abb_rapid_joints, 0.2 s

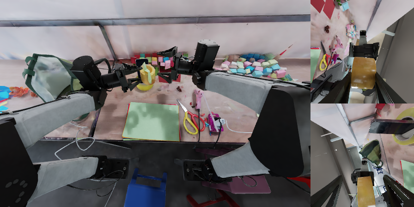R joints 10 102 64 22 -62 91, 421 -10 245, 30 94 -13, -29 -4 -96, 92. L joints 0 87 42 39 69 -102, 355 70 253, 35 -94 -3, 29 7 95, 48. Camera 56 -1 556, 47 2 -88, 2 -100 -1
T_ROB_R: MoveAbsJ [9.6,101.7,63.9,21.7,-61.7,91.0], vmax, fine, tool0;
T_ROB_R: g_MoveTo 92.2;
T_ROB_L: MoveAbsJ [-0.3,87.1,42.5,39.0,69.2,-102.1], vmax, fine, tool0;
T_ROB_L: g_MoveTo 47.8;

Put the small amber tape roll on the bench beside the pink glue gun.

T_ROB_L: MoveAbsJ [-0.9,86.1,42.5,38.5,70.0,-101.8], vmax, fine, tool0;
T_ROB_L: g_MoveTo 5.3;
